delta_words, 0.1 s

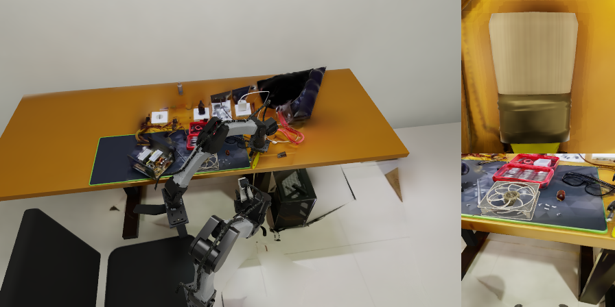R 34 1025 666, -32 32 89, 94 2 33, 24. L 146 1138 990, 10 96 25, 94 -1 -34, 29. Camera 1152, 0 76 65, 100 0 0

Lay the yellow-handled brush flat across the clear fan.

R right 0 open 1 L close 6
